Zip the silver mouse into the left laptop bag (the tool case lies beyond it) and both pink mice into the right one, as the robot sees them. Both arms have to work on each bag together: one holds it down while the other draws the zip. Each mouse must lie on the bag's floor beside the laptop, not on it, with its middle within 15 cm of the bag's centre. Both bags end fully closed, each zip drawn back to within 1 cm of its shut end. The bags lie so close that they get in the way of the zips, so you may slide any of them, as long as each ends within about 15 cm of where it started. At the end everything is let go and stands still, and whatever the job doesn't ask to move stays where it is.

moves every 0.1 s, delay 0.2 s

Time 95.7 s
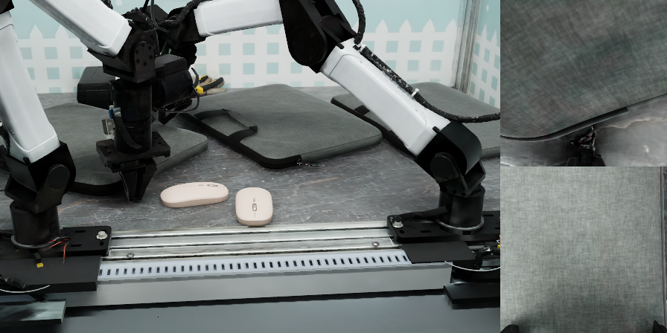C525 R449621558461587529558499582078 L451630499494599511587500549008

R525553483490500485500 L510509510498492500493
R524553483490500485500 L507508505499496499493
R524552482490500485500 L507508505
R524552482490500485500 L506508505
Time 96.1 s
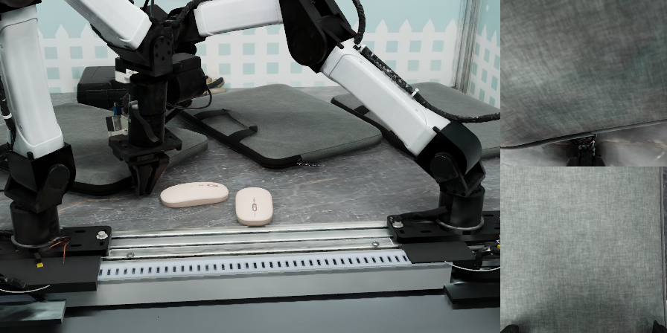C525 R449621559461587529558499582078 L453630503489599508581504559008

R524552483490500485500 L503504502502501498493
R524553483490500486500 L500500500503502498493
R524552483490500485500 L499496499502502498527
R524553482490500485500 L497492497502503499527
R525553482490500485500 L497478497501502500521
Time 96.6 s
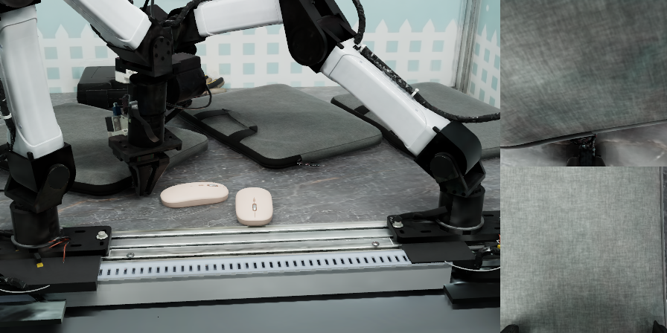C525 R449621559461587529558499582078 L454630503491599508581503559011

R524553482490500485500 L496465498
R525553483490500485500 L496458497
R525553482490500485500 L497458495
R524552483490500485500 L493472492498500504500
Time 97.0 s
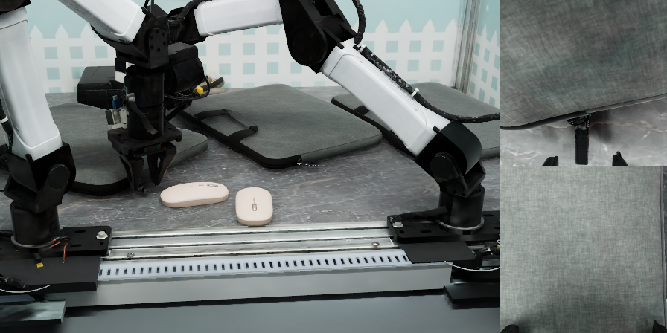C525 R449621559461587529558499582078 L455623504495599511582498558034

R524553482490500485500 L490485491498500505500
R524553483490500485500 L490493493498499504500
R524552483490500486500 L492494496499499503500
R524552482490500485500 L493494497
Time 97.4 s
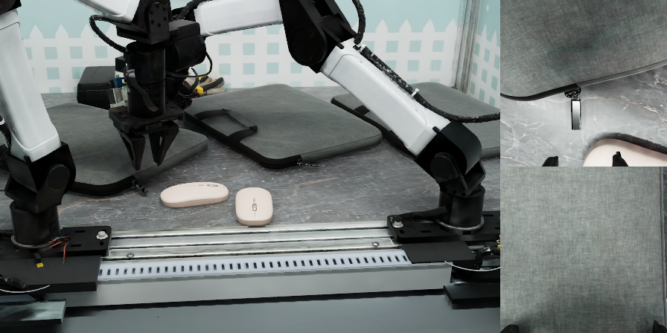C525 R449621559461587529558499582078 L456617503494599510583499556034

R524553482490500485500 L494494498
R525553483490500485500 L495494499
R525553483490500485500 L495494499
R524553483490500485500 L495494499
